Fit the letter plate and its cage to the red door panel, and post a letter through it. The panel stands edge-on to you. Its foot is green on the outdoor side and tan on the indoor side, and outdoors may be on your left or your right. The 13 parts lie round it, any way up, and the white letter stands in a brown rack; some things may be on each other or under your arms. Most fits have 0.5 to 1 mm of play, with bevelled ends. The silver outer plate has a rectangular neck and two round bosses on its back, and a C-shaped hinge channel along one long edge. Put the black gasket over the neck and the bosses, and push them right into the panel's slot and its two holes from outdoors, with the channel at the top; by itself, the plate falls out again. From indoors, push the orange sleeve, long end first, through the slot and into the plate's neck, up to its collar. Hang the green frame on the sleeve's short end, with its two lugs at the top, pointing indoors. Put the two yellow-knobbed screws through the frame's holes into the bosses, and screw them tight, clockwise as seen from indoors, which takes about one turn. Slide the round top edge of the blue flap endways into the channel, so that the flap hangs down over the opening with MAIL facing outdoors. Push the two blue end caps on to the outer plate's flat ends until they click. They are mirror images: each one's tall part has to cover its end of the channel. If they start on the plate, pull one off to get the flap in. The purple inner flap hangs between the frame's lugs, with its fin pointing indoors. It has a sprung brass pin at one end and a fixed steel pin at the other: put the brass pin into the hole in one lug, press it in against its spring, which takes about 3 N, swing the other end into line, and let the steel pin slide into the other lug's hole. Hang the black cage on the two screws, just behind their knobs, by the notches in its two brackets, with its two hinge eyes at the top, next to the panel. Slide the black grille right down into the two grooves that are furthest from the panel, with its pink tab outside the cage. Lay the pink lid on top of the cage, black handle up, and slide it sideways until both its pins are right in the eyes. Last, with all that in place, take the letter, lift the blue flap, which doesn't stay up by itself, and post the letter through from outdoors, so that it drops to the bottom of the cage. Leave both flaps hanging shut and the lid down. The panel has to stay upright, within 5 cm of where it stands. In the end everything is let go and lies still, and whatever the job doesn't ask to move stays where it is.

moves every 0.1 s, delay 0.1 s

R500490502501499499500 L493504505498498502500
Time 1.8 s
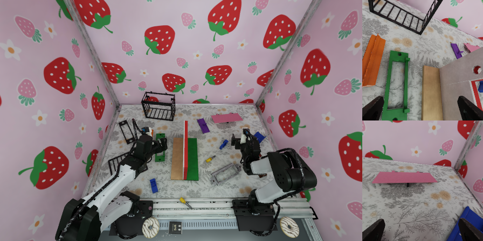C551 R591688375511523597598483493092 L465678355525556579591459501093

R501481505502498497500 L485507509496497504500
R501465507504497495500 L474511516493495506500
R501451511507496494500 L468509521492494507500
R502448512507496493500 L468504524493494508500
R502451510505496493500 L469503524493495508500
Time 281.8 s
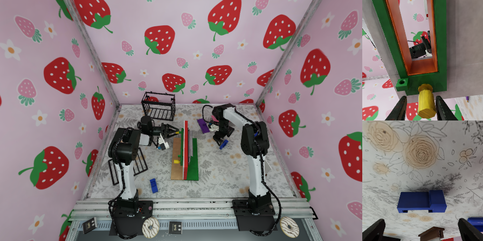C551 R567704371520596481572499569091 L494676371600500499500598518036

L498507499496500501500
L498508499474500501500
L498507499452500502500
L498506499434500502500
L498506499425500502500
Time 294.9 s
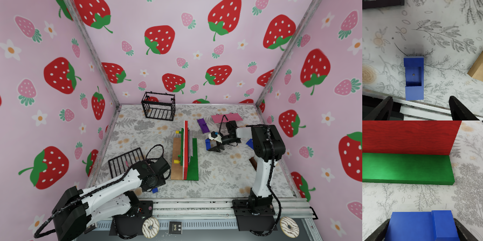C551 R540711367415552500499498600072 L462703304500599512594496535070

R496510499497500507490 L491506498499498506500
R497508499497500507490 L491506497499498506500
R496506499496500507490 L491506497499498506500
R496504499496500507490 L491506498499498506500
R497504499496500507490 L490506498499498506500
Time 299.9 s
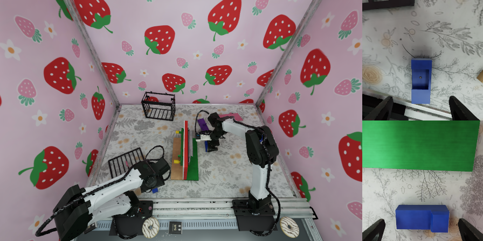C551 R540710366473596499498501600091 L460705303495599511593500536070

R511500501502501490500
R509499502502500492500
R507499502502500493500
R507499503502500494500
R506499503502500494500
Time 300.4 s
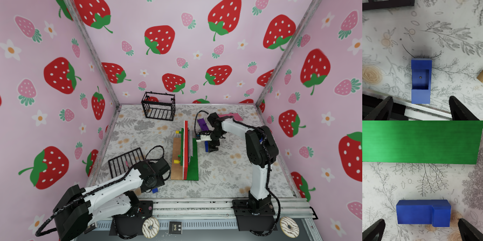C551 R541710366477597499500501600091 L460705303495599511593500536070

R506499503502500494500
R506499503502499494500
R506499503502499494500
R506499503502499494500
R506499503502499494500
R506499503502500494500
R505499503502499495500
R504500502502499495500
R504500502502499496500
R504500502502499496500
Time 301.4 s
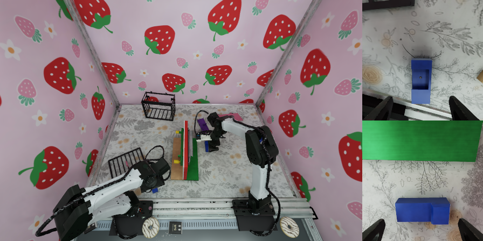C551 R542710366479598499500501600091 L460705303495599511593500537070

R503500502502499496500
R503500502502499496500
R503500502502499496500
R503500502502499496500
R503500502502499496500
R503500502502499497500
R503499501
R502499501
hold
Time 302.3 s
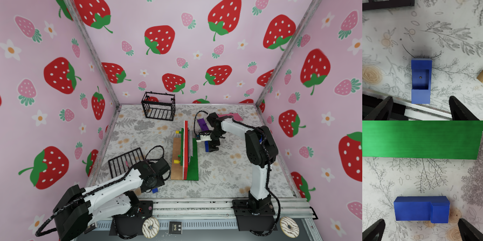C551 R543710366482598500499500600091 L460705303495599511593500537070

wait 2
R499503500
R498507500
R497510499
R497513498
R498515497498500499500
R499515496
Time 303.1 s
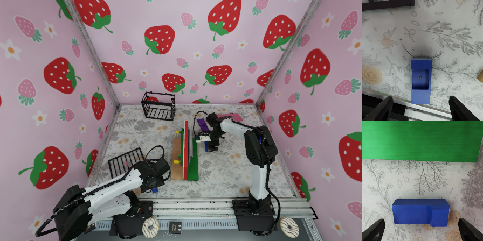C551 R542711366482598501498499600091 L460705303495599511593500537070

R499515496
R499513497
R500511497
R501509497
R501507497
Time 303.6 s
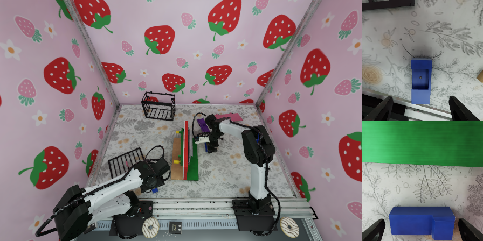C551 R541714366483598500498500600091 L460705303495599511593500537070

R501506497
R501506496
R501506496
R501506496
R501506496
R502506496
R502506497
R501504498
R500503499
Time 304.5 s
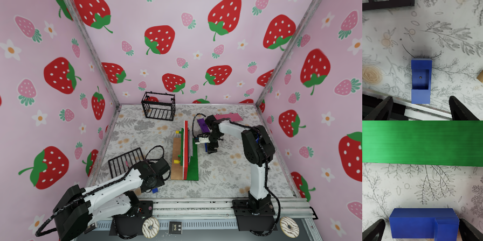C551 R541715365483599499498500600091 L460705303495599511593500537070

R501502499
R501502499
R501502499
R501502499
R501502499
R501502499
R501502499
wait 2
R500500500500500500491
R500499500500500500491
R500499499500500500460
R500499499500500500460
R500499499500500500460
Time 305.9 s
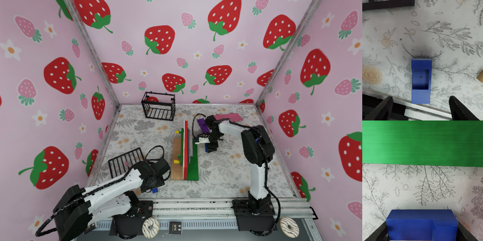C551 R541716366483599500498500600072 L460705303495599511593500537070

R500499499499500500460
R501499499499500500460
R500489499
R500480500
R505469507500502499490
R510459517501504499490
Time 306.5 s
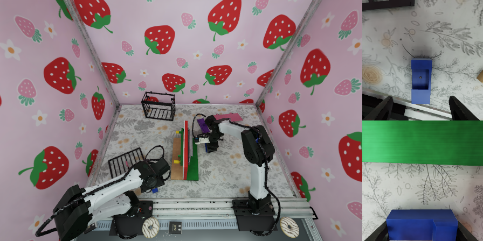C551 R542715365484599498499502600072 L460705303495599511593500537070

R520462525504503504490
R532472527506502509490
R534482519505500510490
R524481511508494515490
R512477505513489520490
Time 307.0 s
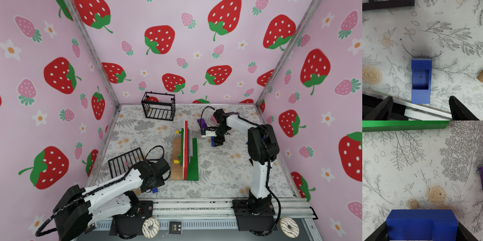C551 R553709373481598501506500600072 L460705303495599511593500537070

R502473499517486524490
R497470497521484526490
R492469495523484526490
R486468493524483525490
R480467490525483524490
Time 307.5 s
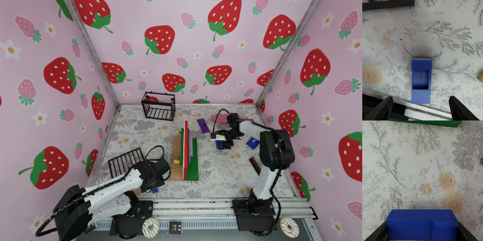C551 R558707366459591508496490599072 L460705303495599511593500537070

R477466487526483524490
R475467483526483524490
R474467481526483524490
R471467479526482523490
R470467477527482523490
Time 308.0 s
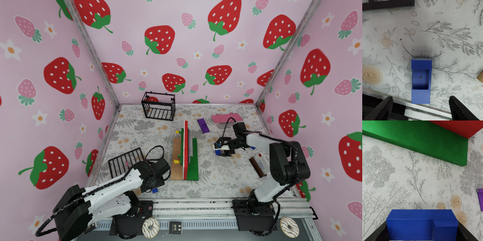C551 R553704354437576516485468594072 L460705303495599511593500537070

R468468475527481522490
R467469474526481522490
R472471485521485518490
R473471484521485518490
R472471481522484518490
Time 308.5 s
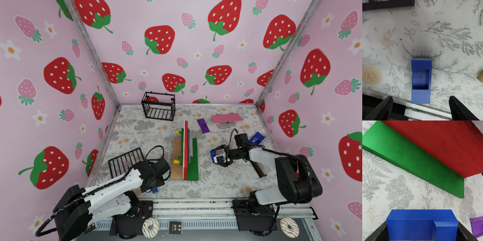C551 R545701342422560517478448582072 L460705303495599511593500537070

R477474483519486515490
R475472481520485516490
R474471481522484517490
R471472474524481518490
R469470472524480519490
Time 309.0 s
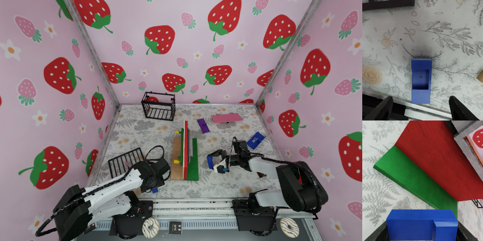C551 R538699331413547512474433569072 L460705303495599511593500537070

R470466477526481520490
R471463479526481520490
R472460483527483521490
R472459485527483521490
R473460486527484520490
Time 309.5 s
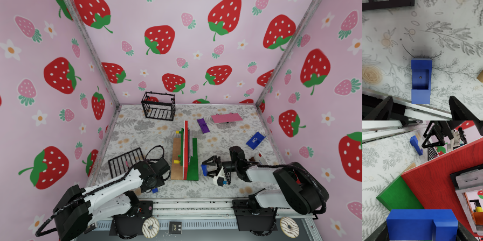C551 R528694320405530501474415546072 L460705303495599511593500537070

R474458487528485520490
R476456488528487521490
R477457488528488522490
R476458492526490521490
R475458496526492521490
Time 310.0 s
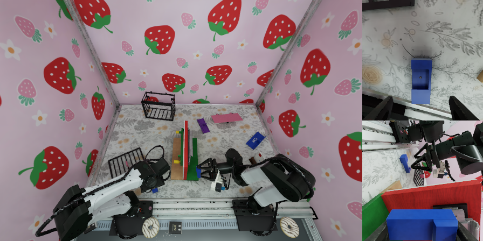C551 R519687314401514490484404521072 L460705303495599511593500537070

R478462502521495518490
R482466508517498514490
R486471510513500511490
R488476509510501508490
R488481509508501507490
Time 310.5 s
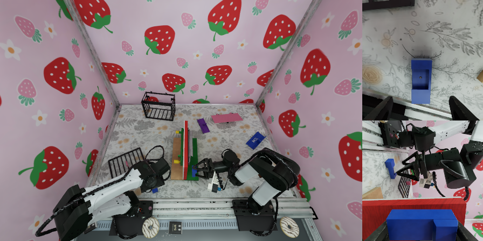C551 R512681313401504485495400506072 L460705303495599511593500537070

R488483509506501506490
R490485508506501506490
R493484507506501506490
R495483506506501506490
R496483506506501506490
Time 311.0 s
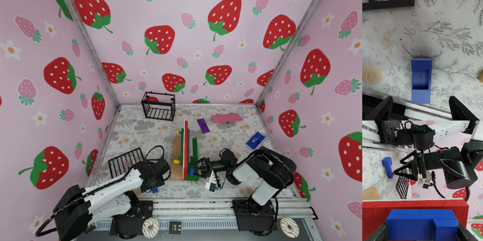C551 R510682314401504485495400506072 L460705303495599511593500537070

R496483505506501506490
R496483505506500506490
R496483505506500505490
R496483505506500505490
R496483505506500505490
R496484505506500505490
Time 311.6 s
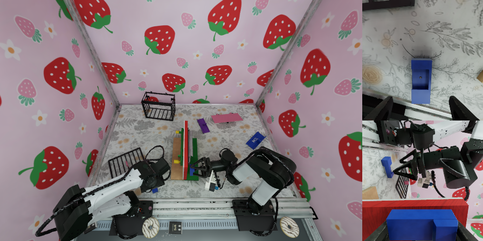C551 R510681314401504486496400506072 L460705303495599511593500537070

R496483504506500505490
R496483504506500505490
R496484504506500505490
R496483504506500505490
R496483504506500506490
R496483504506500506490
R496483504506500506490
R496483504506500505490
R496484504506500505490
R497485504506500505490
R498486503505500505490
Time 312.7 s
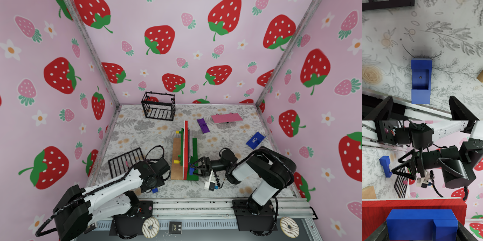C551 R509681315401503485496400505072 L460705303495599511593500537070

R498487503505500504490
R498487503505500504490
R498488503505500504490
R498488503505500504490
R498488503505500504490
R498488503505500504490
R498488502505500504490
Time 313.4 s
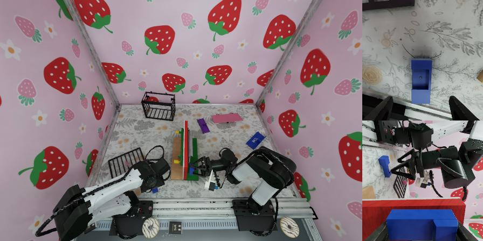C551 R509680315401502486497400504072 L460705303495599511593500537070

R498489502504500504490
R499492501503500503490
R499493501503500502490
R499494501
R499495501
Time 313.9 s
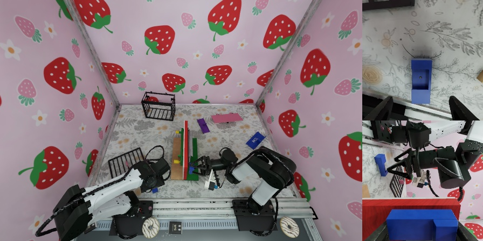C551 R509679315401500486499400502072 L460705303495599511593500537070

R500495500
R500496500
R500496500
R500496500
R500496500
R500496500
R500496500
R500496500
R500498500
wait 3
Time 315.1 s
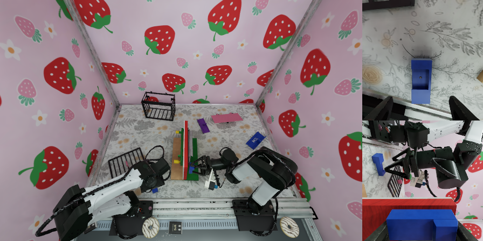C551 R509677315401500486500400500072 L460705303495599511593500537070

R498500502
R497499504
R498500504
R499502503
R500504501
R500504500
R500504500
R500504500
R500504500
R500504500
R500504500
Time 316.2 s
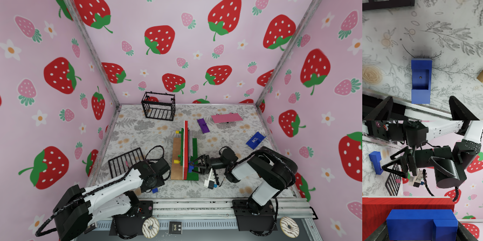C551 R508676316401499486501400499072 L460705303495599511593500537070

R500503499
R500503499
R500503499
R500502500
R500502500
R500502499
R500502499
R500502499
R500502500
R500502499
R500502499
R500502499
R500502500
R500502500
R500502500
R500502499
R500502500
R501502501
R501502501
R500502500
